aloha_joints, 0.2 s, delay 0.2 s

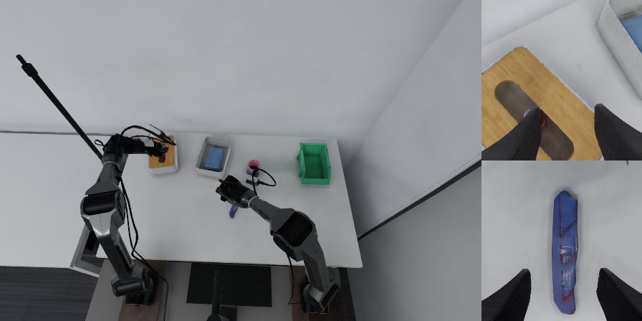R joints 48 118 -89 -14 60 74, 320 -10 60, 22 -7 -97, -35 -94 -1, 49. L joints 15 118 -94 -44 52 65, 511 311 131, 52 -41 -75, -52 -85 10, 40. Camera -87 -33 1006, 53 1 -85, 4 -100 2
[0.255, 2.061, -1.643, -0.772, 0.909, 1.137, 0.46, 0.837, 2.067, -1.552, -0.248, 1.040, 1.287, 0.56]

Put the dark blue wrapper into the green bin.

[0.348, 2.074, -1.509, -1.025, 0.826, 1.474, 0.46, 0.839, 2.060, -1.560, -0.235, 1.047, 1.285, 0.57]
